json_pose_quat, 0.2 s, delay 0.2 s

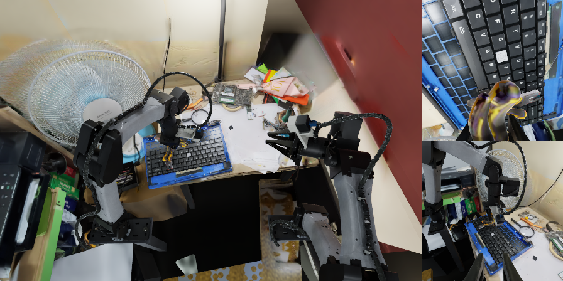R 194 -178 293, 34 93 -17, 94 -34 -1, 22. L 303 130 70, -6 -1 -100, -100 7 6, 33. Camera -122 -22 888, 47 1 -88, -1 -100 -2
{"right": {"position": [0.194, -0.178, 0.293], "rotation": [0.371, -0.628, -0.438, -0.526], "gripper": 0.022}, "left": {"position": [0.303, 0.130, 0.070], "rotation": [0.025, 0.682, -0.731, -0.018], "gripper": 0.033}}

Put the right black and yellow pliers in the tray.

{"left": {"position": [0.317, 0.195, 0.091], "rotation": [-0.018, 0.762, -0.645, 0.043], "gripper": 0.022}}
